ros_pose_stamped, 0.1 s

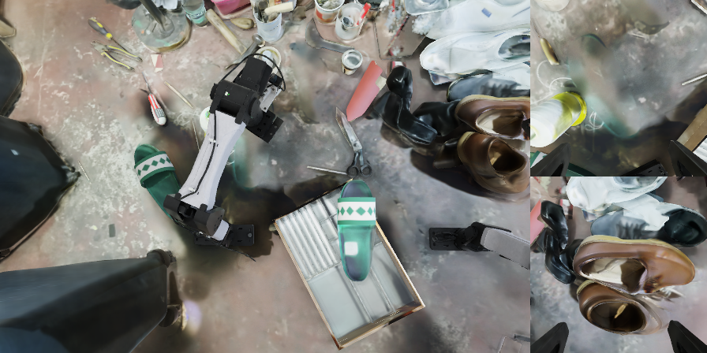R 281 -421 314, 47 1 -88, 2 -100 0, 92. L 320 247 232, 13 -8 -99, -56 -83 -1, 91. Camera 71 157 1011, 12 9 -99, 1 -100 -9
right_pose: {position: {x: 0.2813, y: -0.4207, z: 0.3142}, orientation: {x: -0.970, y: -0.009, z: -0.244, w: 0.001}}
right_gripper: {position: 0.0920}
left_pose: {position: {x: 0.3201, y: 0.2470, z: 0.2319}, orientation: {x: 0.954, y: -0.290, z: 0.075, w: 0.016}}
left_gripper: {position: 0.0914}

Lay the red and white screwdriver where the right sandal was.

right_pose: {position: {x: 0.2813, y: -0.4206, z: 0.3143}, orientation: {x: -0.970, y: -0.010, z: -0.244, w: 0.002}}
left_pose: {position: {x: 0.3487, y: 0.2748, z: 0.2177}, orientation: {x: 0.966, y: -0.250, z: 0.064, w: 0.019}}
left_gripper: {position: 0.0918}
